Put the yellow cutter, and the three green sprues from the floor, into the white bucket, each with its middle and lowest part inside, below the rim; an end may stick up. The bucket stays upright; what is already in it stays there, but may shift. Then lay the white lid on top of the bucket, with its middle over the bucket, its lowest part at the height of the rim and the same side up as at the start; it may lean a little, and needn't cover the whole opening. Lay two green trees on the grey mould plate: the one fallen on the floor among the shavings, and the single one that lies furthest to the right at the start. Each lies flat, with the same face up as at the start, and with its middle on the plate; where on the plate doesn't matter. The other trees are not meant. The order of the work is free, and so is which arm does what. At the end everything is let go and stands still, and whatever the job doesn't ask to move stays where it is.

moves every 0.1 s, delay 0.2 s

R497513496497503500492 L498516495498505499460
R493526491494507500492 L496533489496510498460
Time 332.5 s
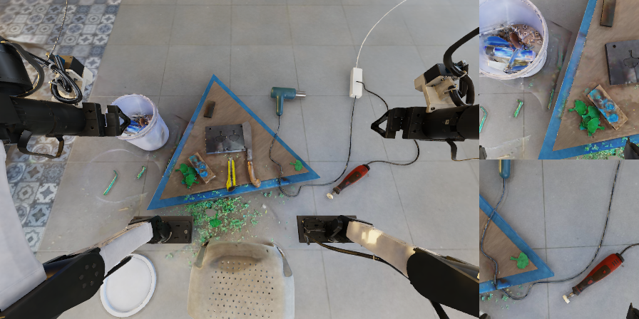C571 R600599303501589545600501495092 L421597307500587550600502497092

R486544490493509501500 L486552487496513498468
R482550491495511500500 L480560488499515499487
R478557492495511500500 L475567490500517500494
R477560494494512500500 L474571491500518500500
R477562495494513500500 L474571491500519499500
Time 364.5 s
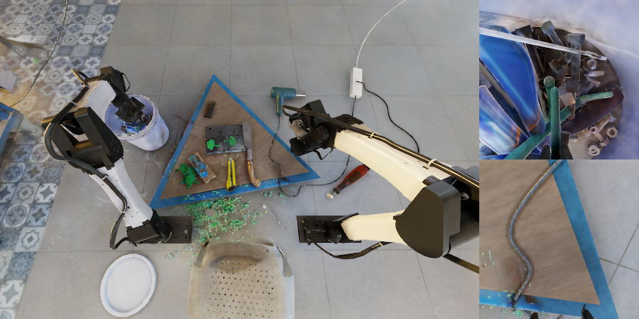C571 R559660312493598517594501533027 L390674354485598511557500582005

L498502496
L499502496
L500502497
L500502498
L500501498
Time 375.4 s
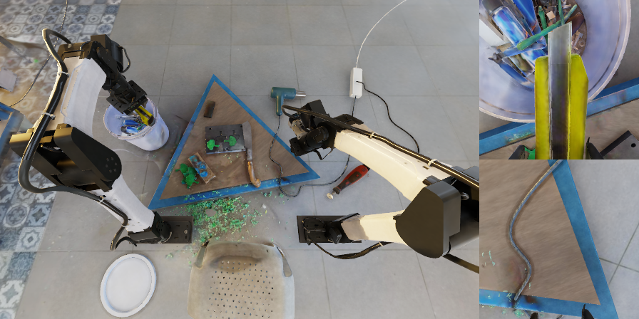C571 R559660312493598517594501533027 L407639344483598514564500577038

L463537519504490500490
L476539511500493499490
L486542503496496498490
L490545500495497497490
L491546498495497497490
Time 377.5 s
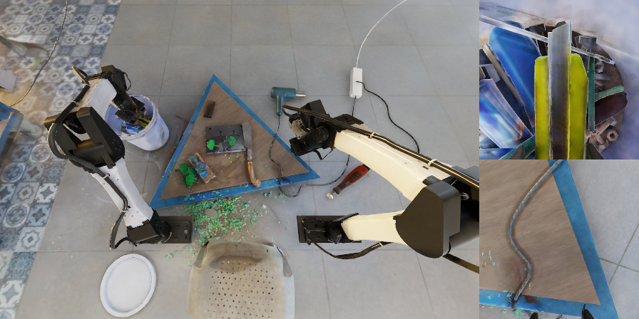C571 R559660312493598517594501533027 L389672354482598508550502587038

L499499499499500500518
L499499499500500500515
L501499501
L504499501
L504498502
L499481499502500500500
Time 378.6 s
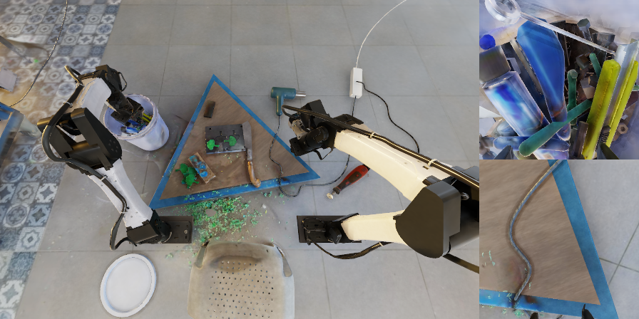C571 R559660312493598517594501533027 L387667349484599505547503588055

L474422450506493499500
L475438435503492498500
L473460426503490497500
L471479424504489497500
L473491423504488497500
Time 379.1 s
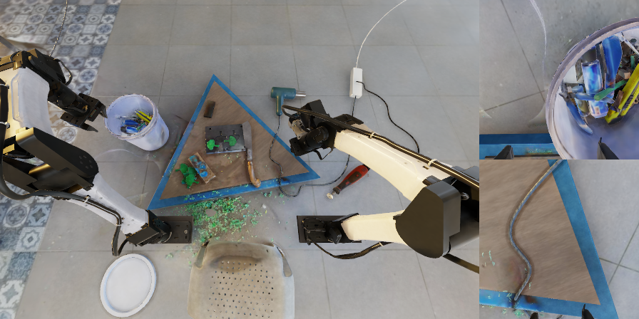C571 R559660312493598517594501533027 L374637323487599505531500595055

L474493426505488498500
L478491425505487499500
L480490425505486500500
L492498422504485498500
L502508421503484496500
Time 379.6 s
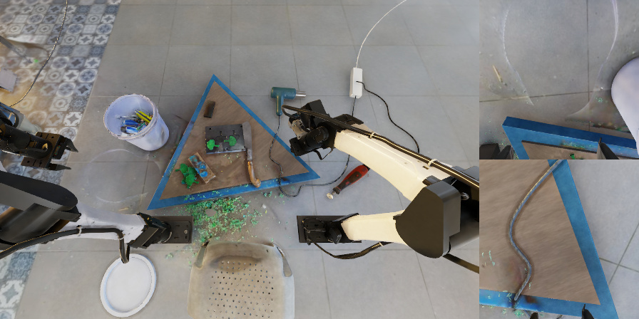C571 R559660312493598517594501533027 L363637292491600502508498600055

L511524427502483496500
L513535433502484497500
L517542438502484497500
L517545439502484497500
L517546441501484497500
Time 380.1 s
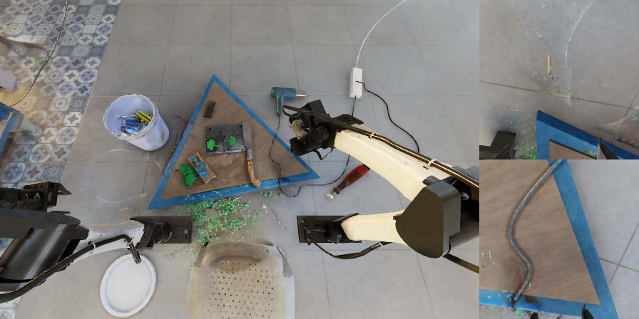C571 R559660312493598517594501533027 L364647258498600501477499597055

L517546441501485497500
L517547441501485497500
L518549441500485497500
L518552442500485496500
L518552443500485496500
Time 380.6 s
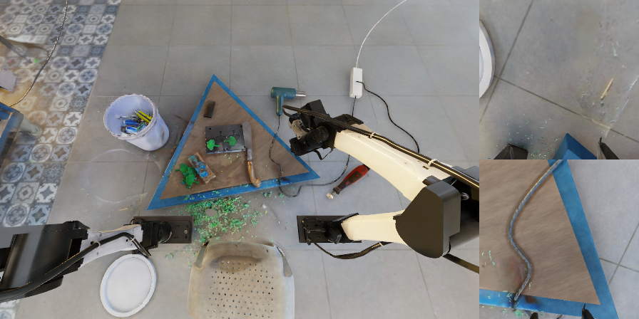C571 R559660312493598517594501533027 L370668231502600501449500586055

L509541449499488499500
L502532456498490502500
L499517473498496502500
L501508488
L500502496
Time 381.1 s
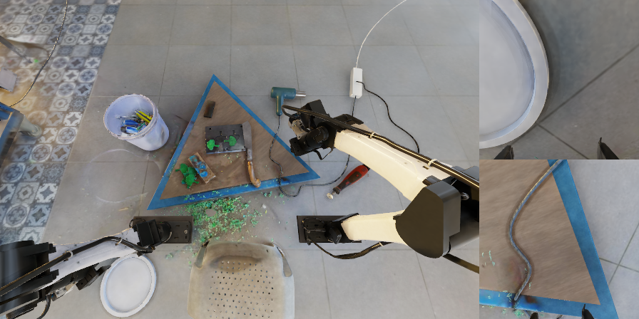C571 R559660312493598517594501533027 L373687209502600502429500571055

L499501497
L499501497
L499501497
L499501497
L499501497
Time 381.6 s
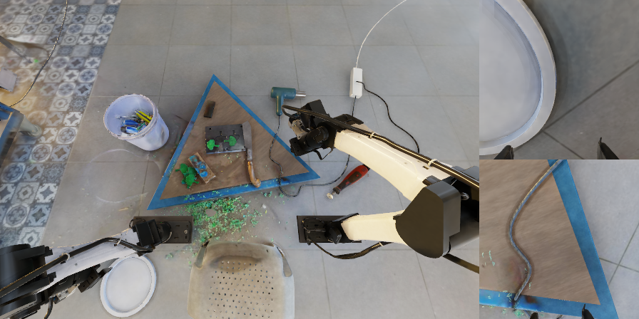C571 R559660312493598517594501533027 L374688208502600502429500571055

L499500498
L499500498
L499500499
L499500499
hold
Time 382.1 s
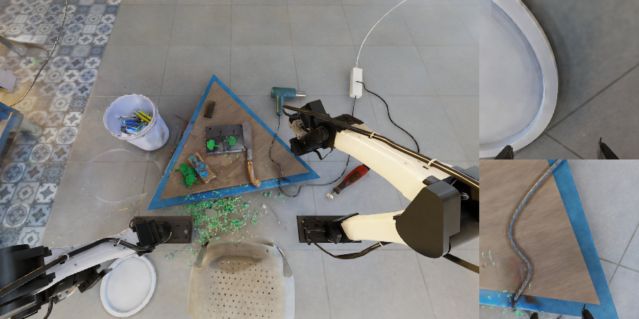C571 R559660312493598517594501533027 L374688208502600501430501572055

hold
L501508495501500498482
L502516490503500496482
L500529491502500497491
L495537493
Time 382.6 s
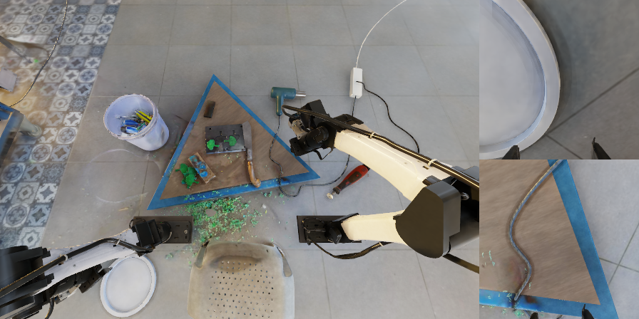C571 R559660312493598517594501533027 L375690207504600502430501571042

L491531495499501503500
L492522496498501503500
L495510497
L500504501
L503502502
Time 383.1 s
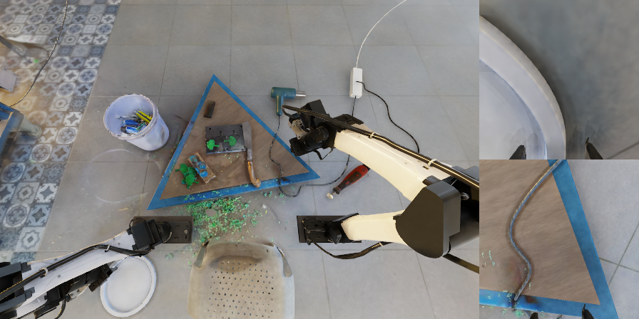C571 R559660312493598517594501533027 L371702203501600501430500571037

L502501502
L502501502
L502501502
L502501502
L502501502
L502501502
L502501502
L501501502
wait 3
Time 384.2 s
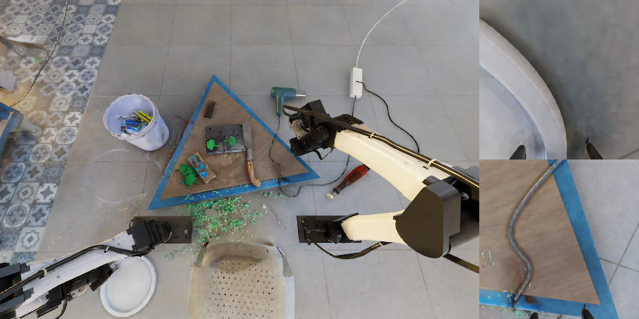C571 R559660312493598517594501533027 L371703203502600501430501571037

L500500500500500500463
L500500500500500500463
L500500500500500500487
L500500500500500500489
L500500500500500500489
L500500500500500500489
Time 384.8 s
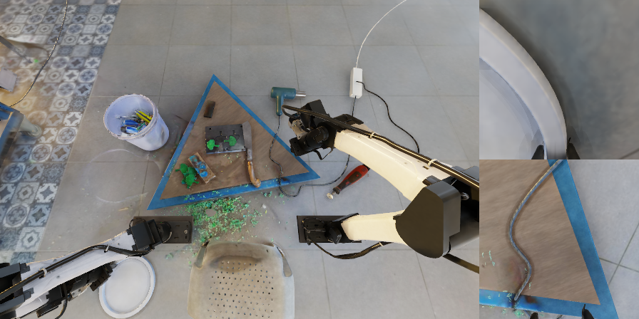C571 R559660312493598517594501533027 L372703203502600501430501572013

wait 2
L500499500
hold
L496488499499502502490
L492477498498504504490
L491463516497516505490
L489452534497528506490
L491450556498540505490
L493454566498546504490
L496457572499549504490
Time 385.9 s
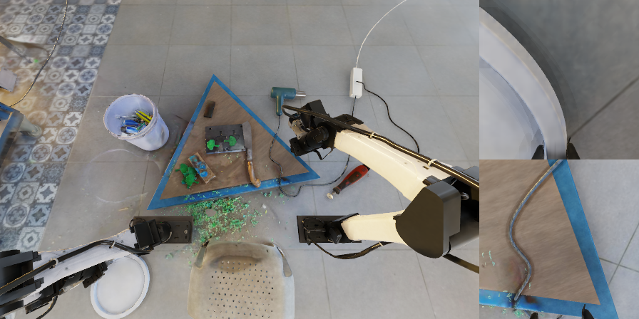C571 R559660312493598517594501533027 L371692213500600500449500586013

L496459573499550504490
L498459573500550504490
L498459574500551503490
L492455575501551505490
L487452577502551507490
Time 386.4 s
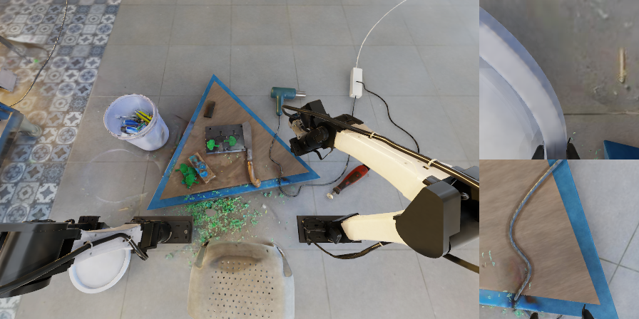C571 R559660312493598517594501533027 L375679241503600500510500600013

L489452578503551507490
L491452579503552506490
L493455579503552504490
L496459579502553503490
L498460579502553503490
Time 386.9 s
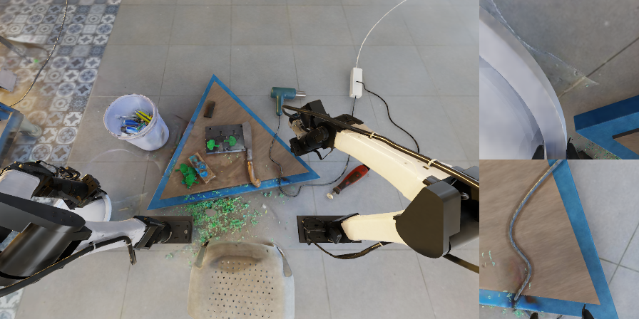C571 R559660312493598517594501533027 L375663272501600500573499569013

L499459581503553503490
L512467578502550502490
L526477573501547501490
L541484568501545500490
L547487567502543501490
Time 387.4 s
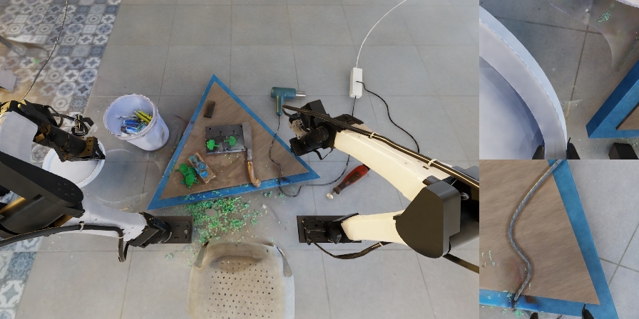C571 R559660312493598517594501533027 L377650304501600499600499507013

L552487565503541501490
L554488564503540501490
L547494549501532500490
L539500535500526499490
L522505519500515499490
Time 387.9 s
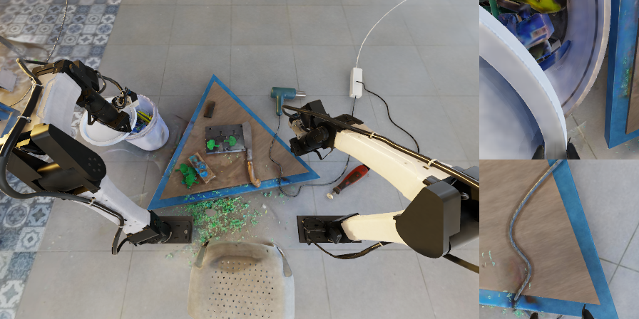C571 R559660312493598517594501533027 L398648330501600498588498452013

L511506511501509499490
L504507508503504500490
L503510509504503500490
L504508504
L505503501
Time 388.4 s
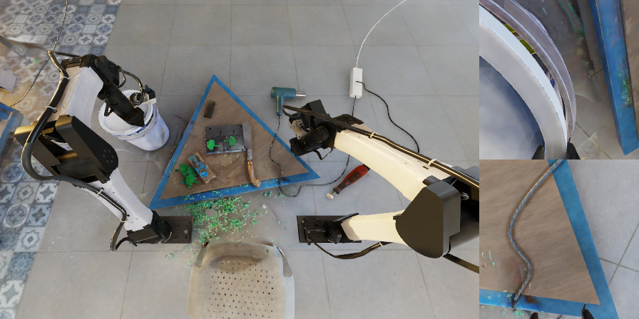C571 R559660312493598517594501533027 L405652336501600497578498438013

L507501500
L507501500
L507501500
L507500500
L507500500
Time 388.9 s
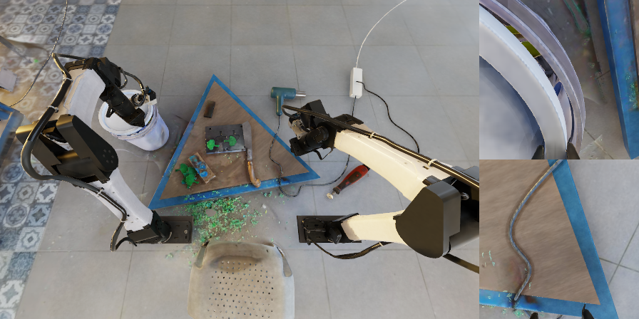C571 R559660312493598517594501533027 L404653337499600498578499438013

L507500500
L506500500
L506500500
L506500500500501498523
L506500500500501498523
L504499501501500499516
L496496501
L493496501501498502500
L493496501501498502500
L493496501
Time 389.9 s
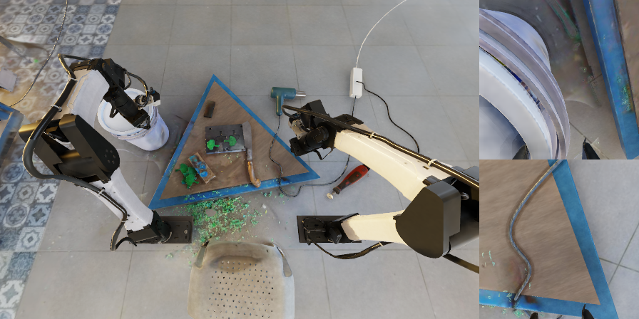C571 R559660312493598517594501533027 L408654336502600497576497435034

L494496501
L494488505503498502500
L494479508504498502500
L498461492504499502500
L503449473502499502500
L506457462501499501500
L506471460
L503490471
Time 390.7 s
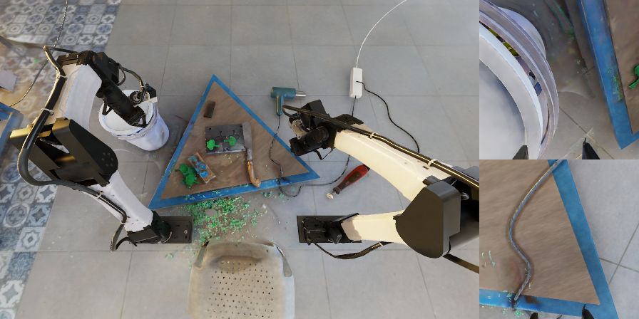C571 R559660312493598517594501533027 L409642331502600499576498435034

L500500485
L497501496
L497500498
L497500498
L497499498
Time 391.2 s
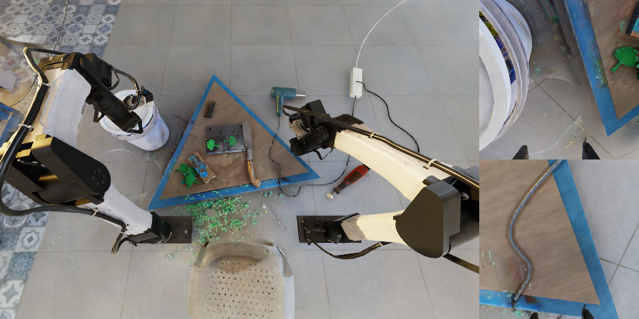C571 R559660312493598517594501533027 L410640324502600498576497435034

L497498498
L497497499
L498498499
L499498500
hold
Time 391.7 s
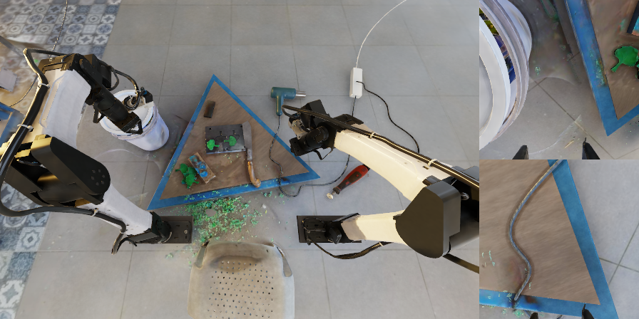C571 R559660312493598517594501533027 L410640324502600498576497436034

hold
hold
hold
hold
hold
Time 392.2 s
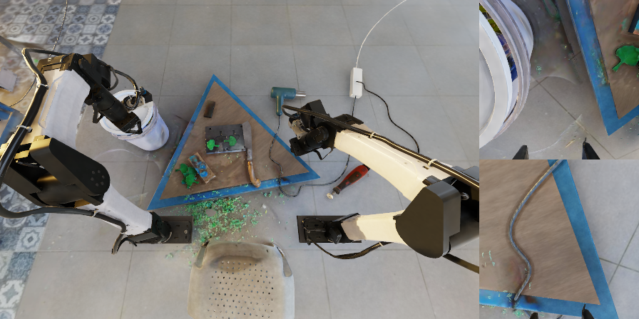C571 R559660312493598517594501533027 L410640324501600499576498436034

hold
hold
hold
hold
hold
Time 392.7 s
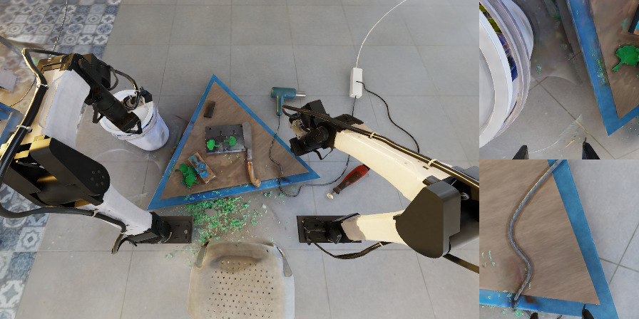C571 R559660312493598517594501533027 L410640324501600499577498436034

hold
hold
hold
hold
hold
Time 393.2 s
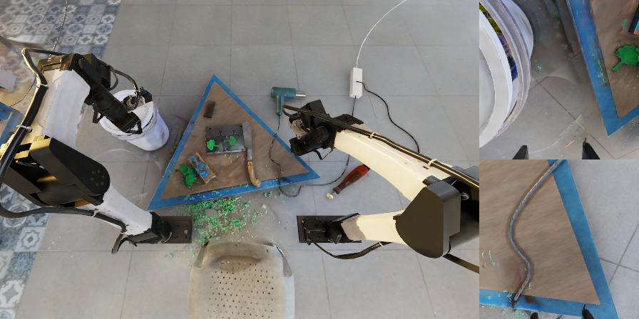C571 R559660312493598517594501533027 L410640324501600499577498436034

done
